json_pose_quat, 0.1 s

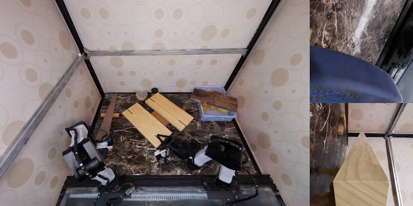R 235 50 139, 63 78 0, -1 1 100, 19. L 132 418 92, -31 -17 -94, -87 -36 35, 28. Camera -121 74 891, 65 0 -76, -1 -100 -1
{"right": {"position": [0.235, 0.050, 0.139], "rotation": [0.239, 0.233, 0.669, 0.664], "gripper": 0.019}, "left": {"position": [0.132, 0.418, 0.092], "rotation": [0.157, 0.820, -0.544, -0.086], "gripper": 0.028}}

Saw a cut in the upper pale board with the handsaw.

{"right": {"position": [0.235, 0.050, 0.140], "gripper": 0.000}, "left": {"position": [0.137, 0.435, 0.070], "rotation": [0.074, 0.831, -0.541, -0.103], "gripper": 0.000}}
